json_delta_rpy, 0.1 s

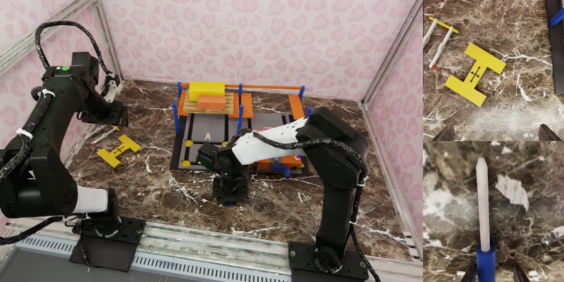R 136 -31 14, 1 -1 -100, 8 -100 2, 33. L 240 341 208, 43 0 -91, -1 -100 0, 74. Camera -278 -32 746, 67 10 -74, 15 -99 0

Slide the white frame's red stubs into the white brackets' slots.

{"right": {"position": {"x": 0.0, "y": 0.4, "z": 10.5}, "grip": 0.36}, "left": {"grip": 0.77}}
